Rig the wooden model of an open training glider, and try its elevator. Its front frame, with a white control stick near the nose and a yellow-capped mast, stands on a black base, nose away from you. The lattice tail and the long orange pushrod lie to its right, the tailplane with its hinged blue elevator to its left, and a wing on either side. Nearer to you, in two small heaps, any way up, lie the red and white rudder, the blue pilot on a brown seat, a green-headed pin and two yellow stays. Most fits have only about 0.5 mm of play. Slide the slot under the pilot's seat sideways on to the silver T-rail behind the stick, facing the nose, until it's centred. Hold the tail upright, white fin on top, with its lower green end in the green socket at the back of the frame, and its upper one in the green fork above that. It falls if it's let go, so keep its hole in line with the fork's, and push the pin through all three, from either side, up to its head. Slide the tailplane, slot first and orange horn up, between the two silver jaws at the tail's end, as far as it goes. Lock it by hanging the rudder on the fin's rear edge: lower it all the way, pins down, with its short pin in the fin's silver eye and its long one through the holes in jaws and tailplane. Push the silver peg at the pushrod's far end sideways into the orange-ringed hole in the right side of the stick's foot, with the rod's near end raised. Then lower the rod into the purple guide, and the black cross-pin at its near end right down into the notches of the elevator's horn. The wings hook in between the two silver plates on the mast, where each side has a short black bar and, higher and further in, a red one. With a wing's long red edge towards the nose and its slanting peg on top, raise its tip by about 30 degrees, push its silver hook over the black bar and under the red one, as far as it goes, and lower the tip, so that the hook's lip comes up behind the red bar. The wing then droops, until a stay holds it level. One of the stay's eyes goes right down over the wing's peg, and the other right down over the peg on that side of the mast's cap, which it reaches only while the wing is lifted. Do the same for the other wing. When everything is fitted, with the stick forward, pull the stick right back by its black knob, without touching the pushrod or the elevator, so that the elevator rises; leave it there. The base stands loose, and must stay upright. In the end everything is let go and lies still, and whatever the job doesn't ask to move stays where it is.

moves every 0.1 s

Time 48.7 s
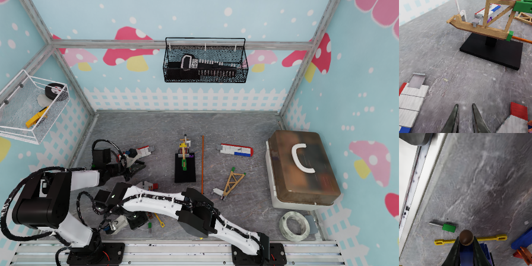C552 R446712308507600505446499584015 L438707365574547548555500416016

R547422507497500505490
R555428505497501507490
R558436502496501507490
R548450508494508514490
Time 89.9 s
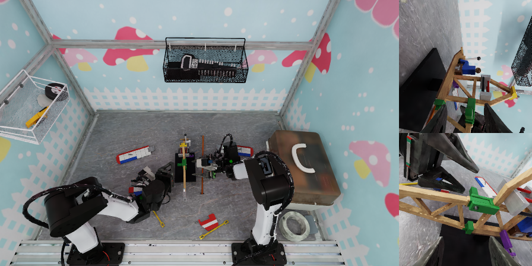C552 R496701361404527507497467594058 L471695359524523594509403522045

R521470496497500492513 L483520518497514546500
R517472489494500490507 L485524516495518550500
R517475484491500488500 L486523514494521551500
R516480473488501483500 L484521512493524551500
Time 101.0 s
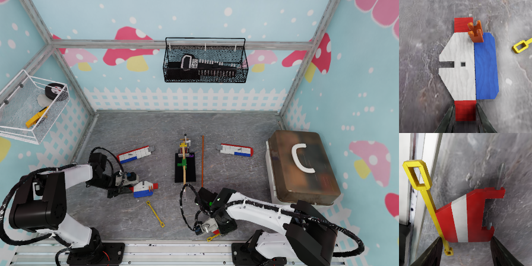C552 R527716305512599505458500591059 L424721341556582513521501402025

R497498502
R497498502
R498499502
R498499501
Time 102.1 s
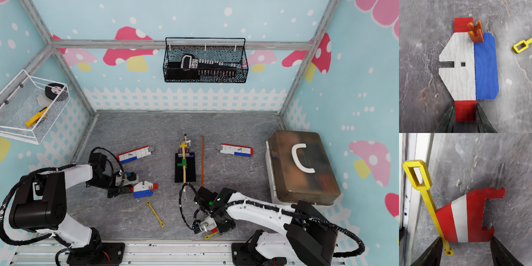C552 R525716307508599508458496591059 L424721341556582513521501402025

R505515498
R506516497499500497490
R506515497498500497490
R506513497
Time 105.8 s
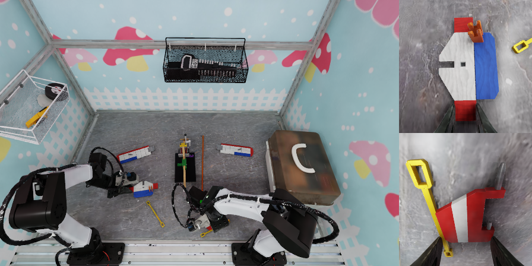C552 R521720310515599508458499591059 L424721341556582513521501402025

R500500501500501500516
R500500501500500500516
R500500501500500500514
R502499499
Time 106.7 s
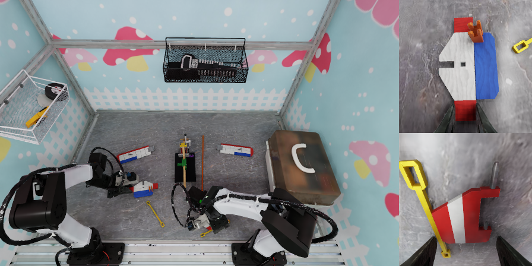C552 R521720311515598510458497591073 L424721341556582513521501402025

hold
hold
hold
R502495498500500499500
R503490497499500498500
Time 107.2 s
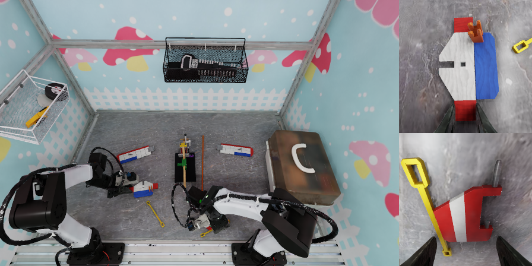C552 R521720311515598509458498591073 L424721341556582513521501402025

R502487499499500499500
R500486500500500500500
R505489497499500501500
R510492493499499502500
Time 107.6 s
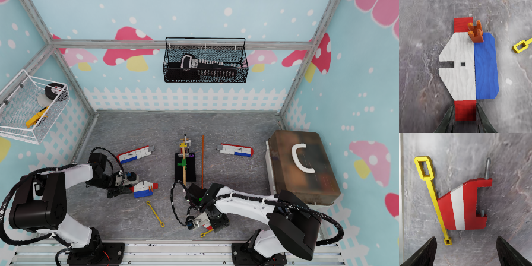C552 R521715311514599510458497591073 L424721341556582513521501402025

R514494491
R516497489497499501500
R516501489496499499500
R515505489496500499460
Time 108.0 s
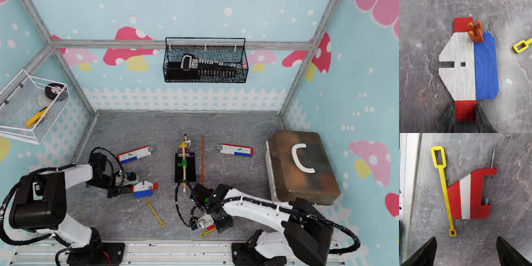C552 R524712310511599511456495590063 L424721341556582513521501402025

R514506489496500500460
R514507490496500500465
R513507490496500500485
R511507491497500500492
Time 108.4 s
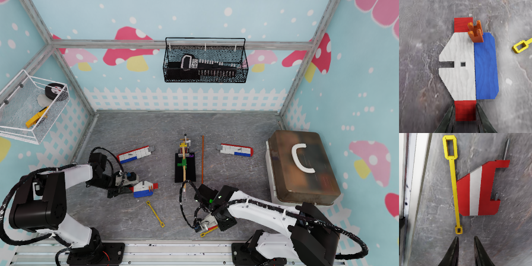C552 R527713308510599509456496590019 L424721341556582513521501402025

R509507492497500500500
R506506494
R505506495
R504506495
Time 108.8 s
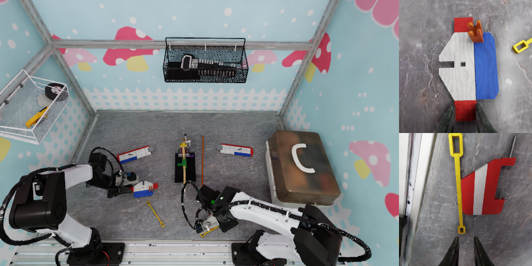C552 R527713307509599509456496590019 L424721341556582513521501402025

R504506495
R503504497
R501503498
hold
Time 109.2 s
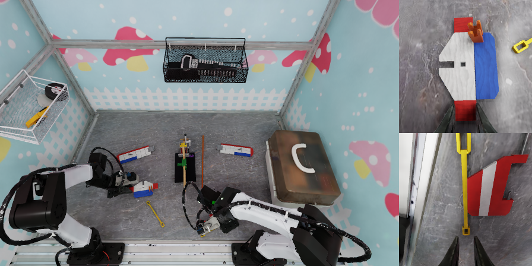C552 R529714306510599507456498590019 L424721341556582513521501402025

hold
hold
hold
hold
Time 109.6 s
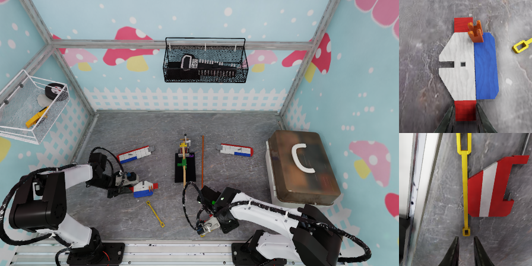C552 R528714306510599507456498590019 L424721341556582513521501402025

hold
hold
R500505501
R500510501
R500511501
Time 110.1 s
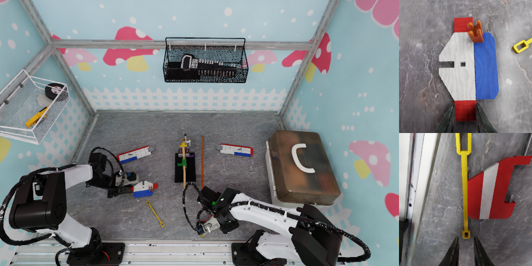C552 R528715306509599507456498590019 L424721341556582513521501402025

R499511502
R498509503
R498508502
R500508502
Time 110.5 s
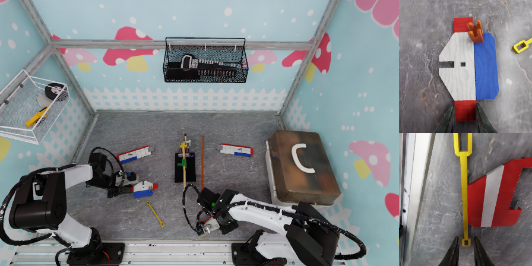C552 R528718306510599507456498590019 L424721341556582513521501402025

R501509501
R502509501
R501506501
R500503502
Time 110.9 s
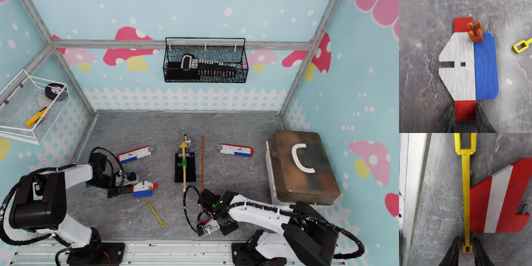C552 R529721306509599507457498590019 L424721341556582513521501402025

R500502501
hold
hold
hold
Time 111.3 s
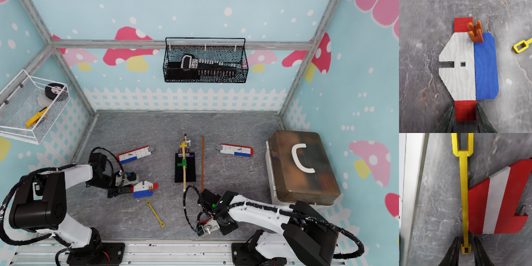C552 R529721306509599507457497590019 L424721341556582513521501402025

hold
hold
hold
R501501501499500499481
R501501500499500499481
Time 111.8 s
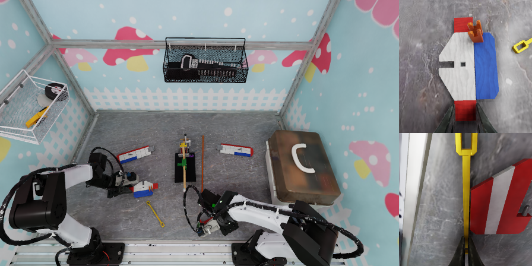C552 R529721306510599506456499590005 L424721341556582513521501402025

R500499501500500499495
hold
hold
hold
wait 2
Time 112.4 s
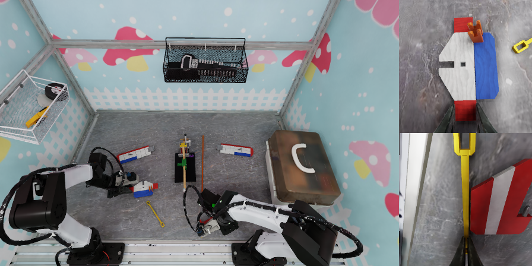C552 R529721306510599506456499590004 L424721341556582513521501402025

hold
hold
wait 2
R505495501500498500497
R509490500499496500497
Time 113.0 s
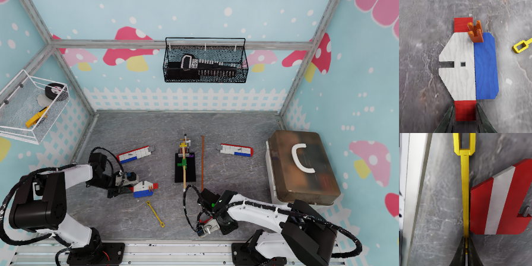C552 R529721306511599506456500590004 L424721341556582513521501402025

R517490501500494500497
R521492503501492501497
R518496502500493501497
R520500498499492499497
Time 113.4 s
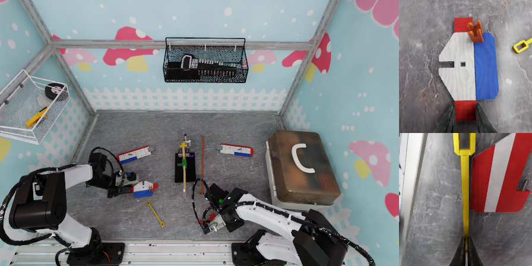C552 R534718308508599508453497588004 L424721341556582513521501402025

R519502496498492499497
R518502497499492499497
R516501497499493500497
R511502496499494500497
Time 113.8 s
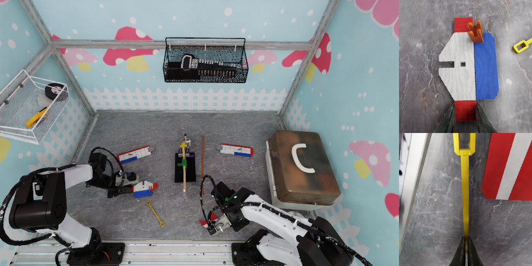C552 R538718309508599508449497586004 L424721341556582513521501402025

R508504496499495500497
R507507497499496500497
R508508497
R508508498
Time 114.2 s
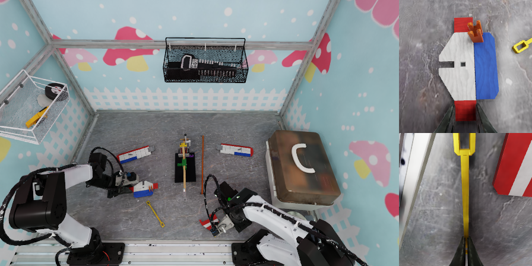C552 R541719308509599507447499585004 L424721341556582513521501402025

R505506498
R502504499
R500503499
R500502499
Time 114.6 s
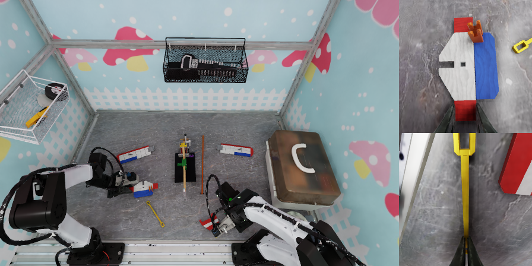C552 R541720309509599507446499584004 L424721341556582513521501402025

R500502498
R501502498
R500502498
hold
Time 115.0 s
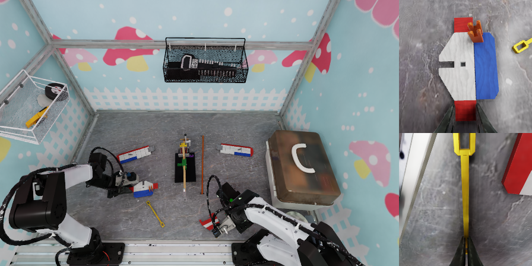C552 R542720308509599508446498584004 L424721341556582513521501402025

hold
hold
hold
R499500499500500500514
R500500499499500500514
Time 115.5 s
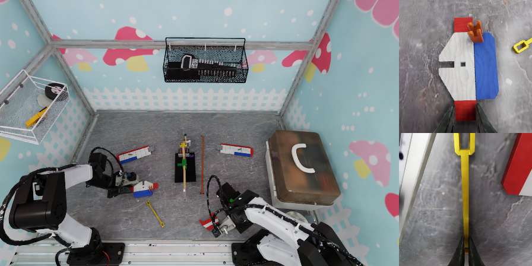C552 R542720308508599508446498584006 L424721341556582513521501402025

R500500499500500500511
hold
hold
hold
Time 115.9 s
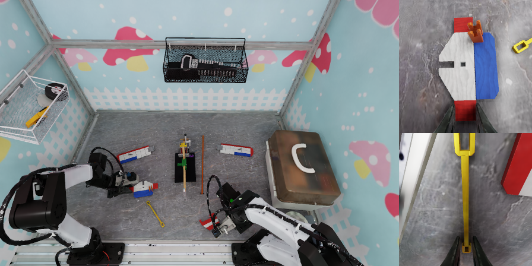C552 R542720308508599508446498584016 L424721341556582513521501402025

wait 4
R498489500
R496479500
R481475504499503501540
R468477508500506502540
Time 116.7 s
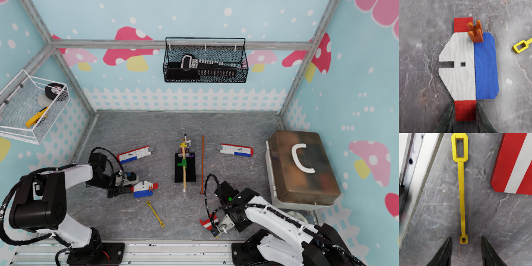C552 R538716309507599508445497584046 L424721341556582513521501402025

R463484507498508501532
R472490505498508501513
R476493504499509501507
R477493503500508502500
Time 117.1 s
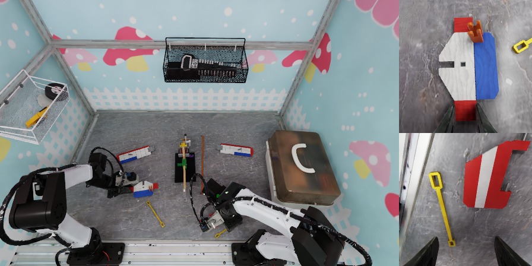C552 R530713310508600506450499586068 L424721341556582513521501402025

R477495503500506501500
R479496503500505501500
R481496504500505502500
R484496504500504502500
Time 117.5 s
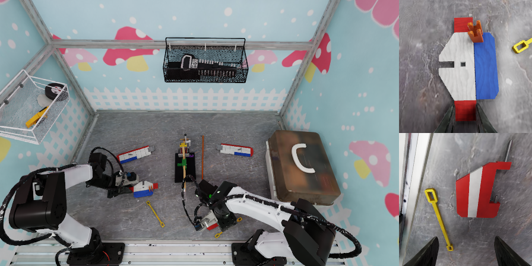C552 R526713310509599504453501588068 L424721341556582513521501402025

R485496504501504503500
R484497504501503503500
R483497504501502502500
R482497504501502502500
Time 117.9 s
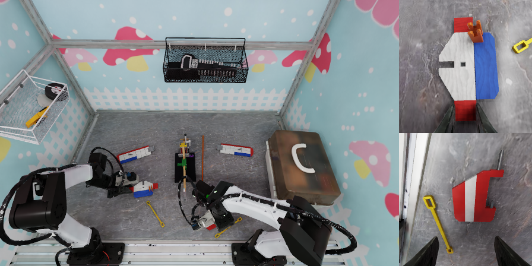C552 R523713309510599504455501589068 L424721341556582513521501402025

R484496504501502503500
R488496504501502503500
R490496505
R491497505
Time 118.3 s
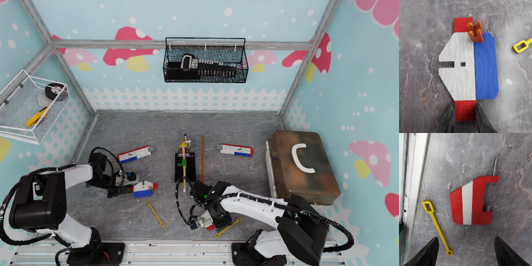C552 R522713309509600504456501590068 L424721341556582513521501402025

R491497505
R492497504
R493497504
R495498502
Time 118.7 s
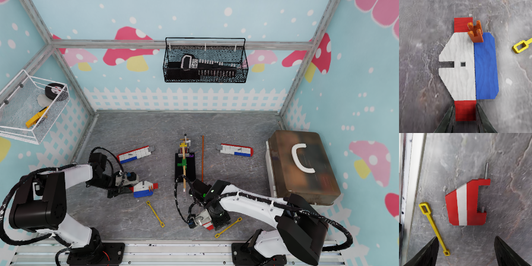C552 R520713310507600504457499590068 L424721341556582513521501402025

R498499501
hold
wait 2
R499507500
R499512500
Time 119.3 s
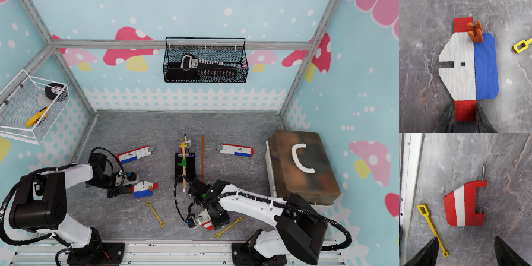C552 R519713311507600505457499590068 L424721341556582513521501402025

R499516500501499500500
R502515499
R504514498
R504513499
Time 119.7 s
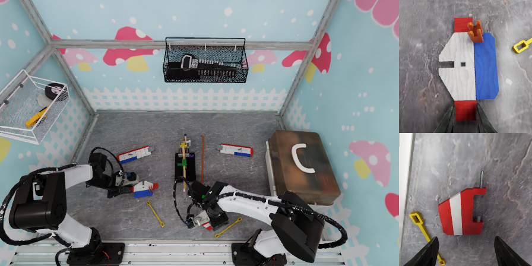C552 R518716311506600505456498590068 L424721341556582513521501402025

R505513498
R506513498
R507513498
R507512498499500498500
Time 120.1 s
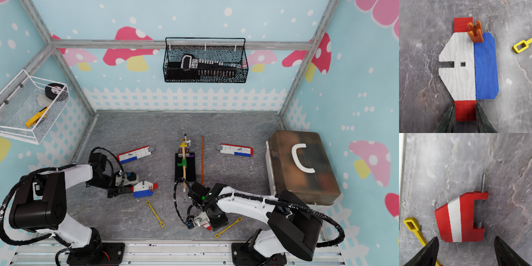C552 R518719311505600506456497590068 L424721341556582513521501402025

R507510498
R506507498
R506506497
R507505497
